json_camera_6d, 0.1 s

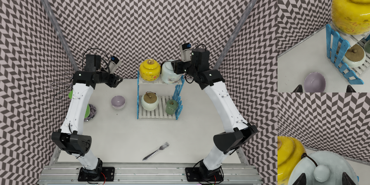R 211 -169 748, -29 -45 85, 95 -24 20, 49. L -121 -85 756, 49 -10 87, 77 51 -37, 59. Camera 882, 0 -64 -77
{"right": {"position": [0.211, -0.169, 0.748], "rotation": [-0.112, -0.862, -0.494, 0.950, -0.239, 0.201], "gripper": 0.049}, "left": {"position": [-0.121, -0.085, 0.756], "rotation": [0.406, -0.852, -0.330, 0.773, 0.513, -0.374], "gripper": 0.059}}

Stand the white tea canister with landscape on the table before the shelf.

{"right": {"position": [0.207, -0.174, 0.756], "rotation": [-0.108, -0.857, -0.504, 0.950, -0.238, 0.202], "gripper": 0.050}, "left": {"position": [-0.120, -0.085, 0.756], "rotation": [0.406, -0.852, -0.329, 0.773, 0.513, -0.374], "gripper": 0.060}}
